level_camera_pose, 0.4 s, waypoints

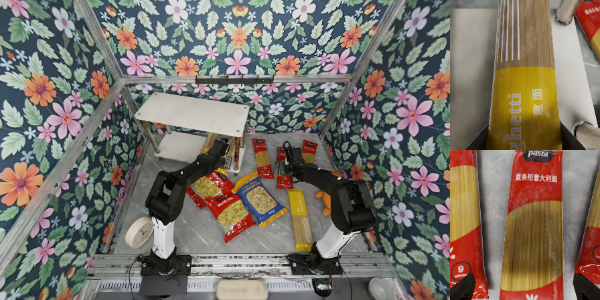R 317 831 539, 5 82 57, 99 1 -11, 94. L -10 800 574, 25 77 59, 95 -6 -32, 58. Camera 897, -1 78 63, 100 1 0
R579708385505582557599501489094 L497700393525577559595494468058

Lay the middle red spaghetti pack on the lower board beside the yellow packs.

R582708386509580560599499485094 L495697397518574565596500473018
